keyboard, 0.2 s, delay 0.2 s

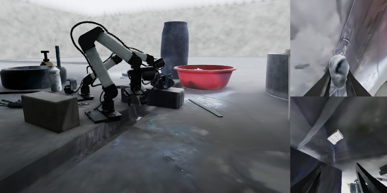R -56 286 1064, -5 94 33, -89 11 -45, 74. L 126 285 1563, 40 91 8, 92 -39 -7, 30. Camera 394, 0 23 97, 100 1 0

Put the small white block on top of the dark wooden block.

R> f3 w1 k2 q4 l2 L> a1 r5 w13 q1 l1 x30
